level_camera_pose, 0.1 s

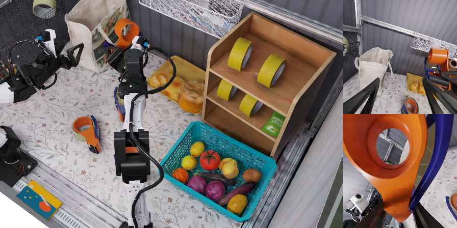R -210 936 949, -51 14 85, 48 87 14, 46. L -358 924 977, 55 -6 84, 80 -25 -54, 84. Camera 1248, 0 81 59, 100 1 0
R448734487449514585548587514046 L410731494555494584580475446084

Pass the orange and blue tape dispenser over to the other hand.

R448734487449514585548587514002 L417735487563482575571476434077
